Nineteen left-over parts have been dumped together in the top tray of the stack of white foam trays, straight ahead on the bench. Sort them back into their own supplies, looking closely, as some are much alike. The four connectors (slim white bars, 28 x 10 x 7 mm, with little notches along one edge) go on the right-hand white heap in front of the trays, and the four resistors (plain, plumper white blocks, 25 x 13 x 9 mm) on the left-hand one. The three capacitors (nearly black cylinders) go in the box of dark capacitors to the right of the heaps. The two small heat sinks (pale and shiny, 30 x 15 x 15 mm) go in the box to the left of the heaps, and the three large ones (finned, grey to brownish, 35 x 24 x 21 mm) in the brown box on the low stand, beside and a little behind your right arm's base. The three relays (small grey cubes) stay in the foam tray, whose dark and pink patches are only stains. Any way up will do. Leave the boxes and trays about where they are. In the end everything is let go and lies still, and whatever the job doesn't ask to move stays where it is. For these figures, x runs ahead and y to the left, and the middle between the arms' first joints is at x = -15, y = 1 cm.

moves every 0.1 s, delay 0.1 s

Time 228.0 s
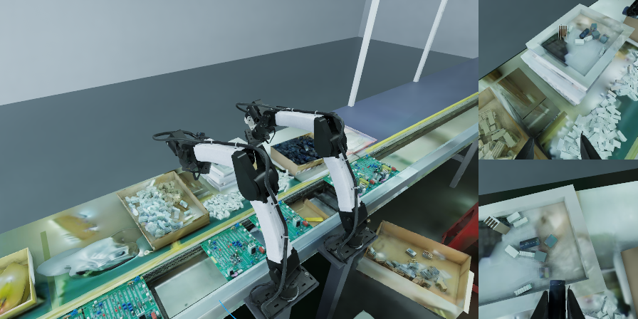C534 R514665522472579554590503543016 L464660469511567573599500485042

R505489496
R503493498
R502500499
R501505499
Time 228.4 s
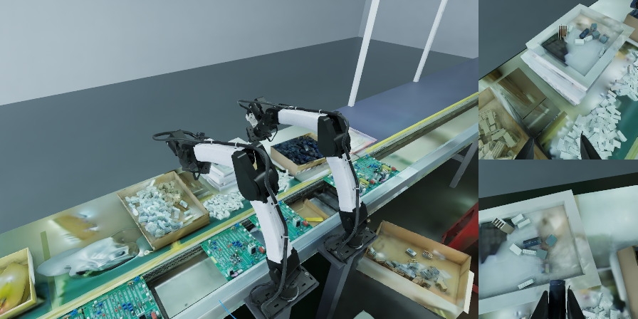C534 R515661521470578556590503544016 L464660469511567573599500485042

R500504499
hold
hold
hold
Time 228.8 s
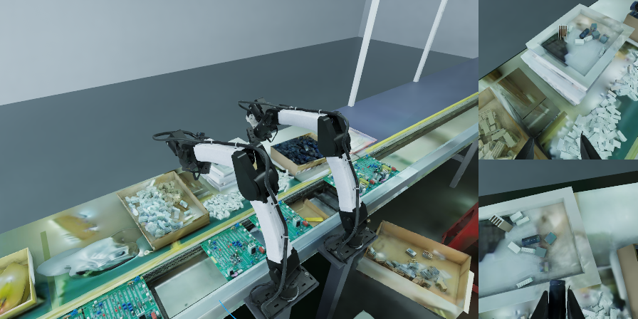C534 R515662520471578555590503544016 L464660469511567573599500485042

R511499505500503500500
R523498510500505500500
R549501519499513500500
R569501527498519500500
R580500532497524500500
